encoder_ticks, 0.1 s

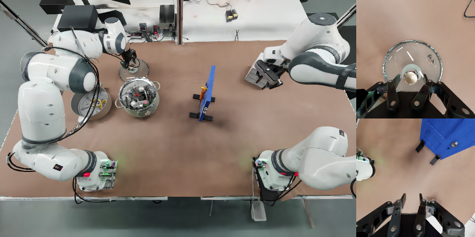R joints 55 -33 -37 -146 -22 118 -86, 383 -418 281, 0 0 -100, 86 51 0, 40. L joints -24 46 14 -85 -13 130 -67, 698 373 61, 0 0 -100, 87 -49 0, 69. Camera -51 22 935, 35 1 -94, 0 -100 -1
2671,1671,1628,383,1797,3388,1075,40,1774,2572,2204,1085,1897,3527,1287,69

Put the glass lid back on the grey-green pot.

2671,1671,1628,383,1797,3388,1075,40,1773,2571,2204,1083,1897,3527,1287,66
